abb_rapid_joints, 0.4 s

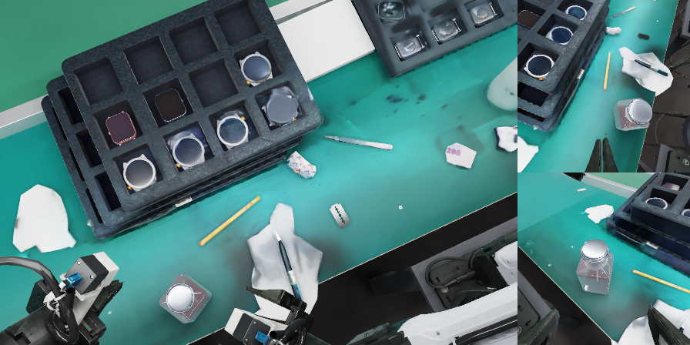R joints 94 96 55 -2 47 33, 95 108 134, 69 55 -47, 63 -78 2, 81. L joints 18 66 58 -80 47 83, 201 245 195, 25 -68 -69, -92 -38 4, 0. Camera 100 77 851, 25 -11 -96, -41 -91 0
T_ROB_R: MoveAbsJ [93.7,95.8,54.8,-2.4,47.2,33.2], vmax, fine, tool0;
T_ROB_R: g_MoveTo 81.4;
T_ROB_L: MoveAbsJ [17.5,65.8,58.3,-80.0,47.0,83.2], vmax, fine, tool0;
T_ROB_L: g_MoveTo 0.0;

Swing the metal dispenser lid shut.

T_ROB_R: MoveAbsJ [92.3,92.1,53.2,-3.8,43.9,30.8], vmax, fine, tool0;
T_ROB_R: g_MoveTo 81.7;
T_ROB_L: MoveAbsJ [18.9,65.4,61.8,-80.8,49.9,82.2], vmax, fine, tool0;
